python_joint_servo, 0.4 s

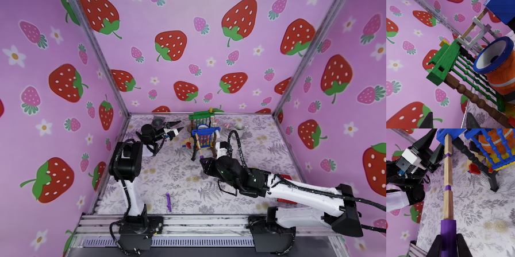R joints 67 68 55 -18 22 65, 208 12 257, 66 58 -47, 12 -71 -70, 15. L joints -3 113 55 69 59 44, 453 131 220, 44 -89 11, -50 -34 -79, 34. Camera -124 55 882, 64 0 -77, 0 -100 -1
right.servo_j([1.165, 1.186, 0.961, -0.310, 0.384, 1.126])
right.gripper.move(0.015)
left.servo_j([-0.053, 1.976, 0.966, 1.210, 1.022, 0.765])
left.gripper.move(0.034)

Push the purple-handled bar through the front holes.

right.servo_j([1.135, 1.215, 0.975, -0.291, 0.361, 1.115])
right.gripper.move(0.000)
